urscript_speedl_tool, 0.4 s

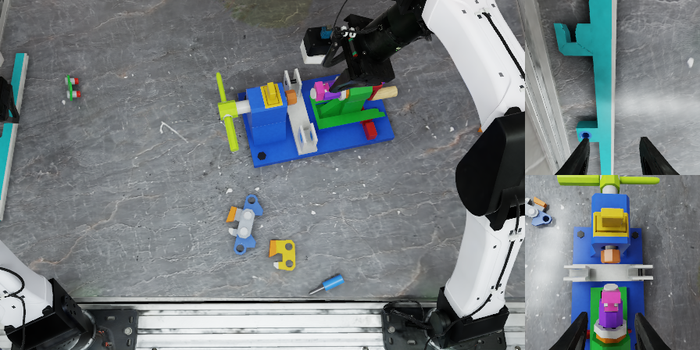R 125 653 394, -53 85 -5, -20 -6 98, 44. L -468 754 362, 2 100 1, 100 -2 3, 47. Camera 815, 1 95 32, 100 -1 0

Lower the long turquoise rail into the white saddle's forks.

speedl(in_tool([0.000, 0.000, 0.000, 0.00, 0.00, 0.00]), a=5) # right
rq_move(136) # right
speedl(in_tool([0.000, 0.001, 0.000, 0.00, 0.00, -0.01]), a=5) # left
rq_move(127) # left
